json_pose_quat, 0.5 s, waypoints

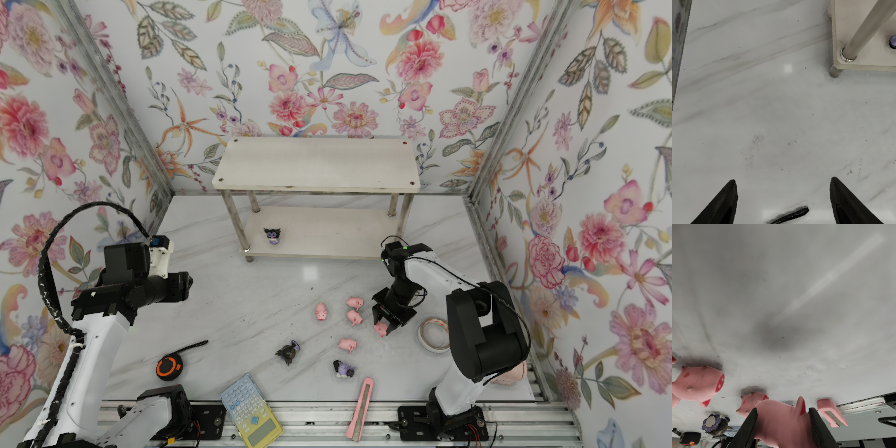R 211 -180 53, -28 27 -92, -72 -69 1, 34. L 269 335 181, 62 0 -79, 1 -100 1, 66. Camera -125 -57 876, 64 0 -77, 0 -100 0
{"right": {"position": [0.211, -0.180, 0.053], "rotation": [0.073, -0.901, 0.386, 0.184], "gripper": 0.034}, "left": {"position": [0.269, 0.335, 0.181], "rotation": [0.001, 0.945, 0.007, 0.326], "gripper": 0.066}}

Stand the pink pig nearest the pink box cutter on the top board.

{"right": {"position": [0.212, -0.180, 0.060], "rotation": [0.076, -0.902, 0.385, 0.180], "gripper": 0.030}, "left": {"position": [0.269, 0.335, 0.180]}}
